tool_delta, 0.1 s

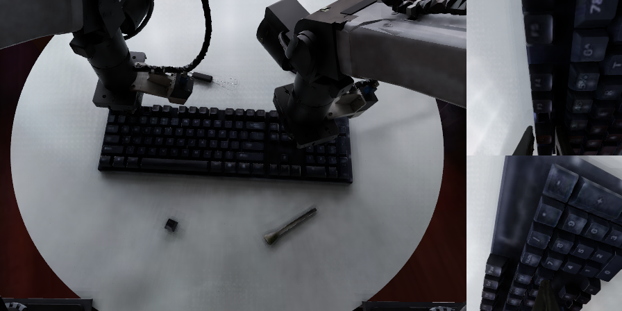R 107 508 241, 0 100 -1, 31 -1 -95, 0. L -178 516 306, -1 100 -1, -8 -1 -100, 23. Camera 549, 0 93 38, 100 0 0

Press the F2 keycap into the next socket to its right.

R499498526499500501500 L500500499500500499499
